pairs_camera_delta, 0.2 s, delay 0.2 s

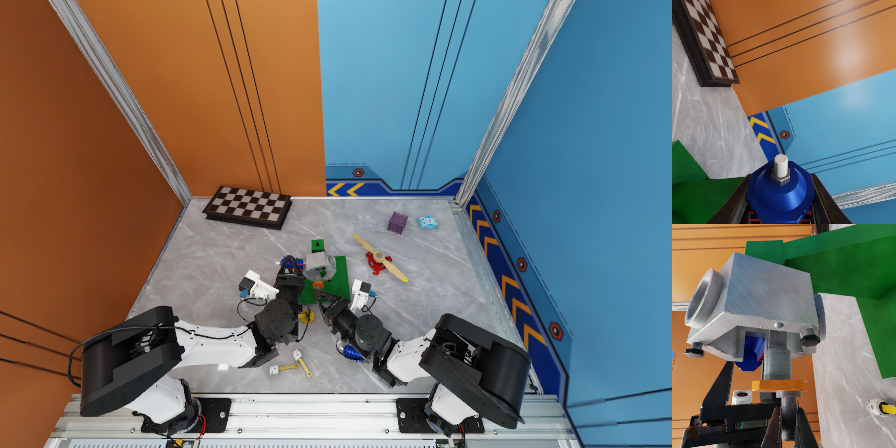R -44 189 696, -69 -51 51, 3 68 73, 10. L -128 106 704, -8 -77 63, 34 -62 -71, 39. Camera 796, -1 -64 -77

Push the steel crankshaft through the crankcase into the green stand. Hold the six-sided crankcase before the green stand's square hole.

R: position x=+3 y=-10 z=-6 rotation rx=+1.2 ry=+0.1 rz=+1.3 grip=-10 | L: position x=+0 y=+1 z=+0 rotation rx=-0.1 ry=+0.2 rz=+0.5 grip=-39
